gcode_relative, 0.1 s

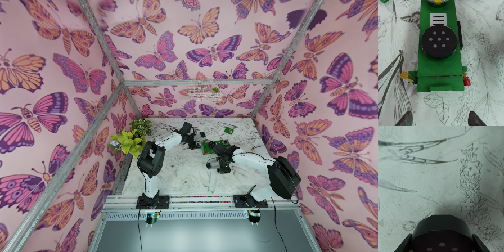R 193 -147 54, 1 3 -100, 100 8 2, 59. L 356 -1 120, 10 -69 -71, -99 -14 0, 56. Camera -114 77 889, 65 0 -76, -1 -100 0

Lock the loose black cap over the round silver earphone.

T1 G91 G1 X12.2 Y-4.0 Z6.1 A0.4 B0.2 C0.3 S18.4
T2 G91 G1 X0.0 Y0.0 Z0.0 A0.0 B0.0 C0.0 S56.1
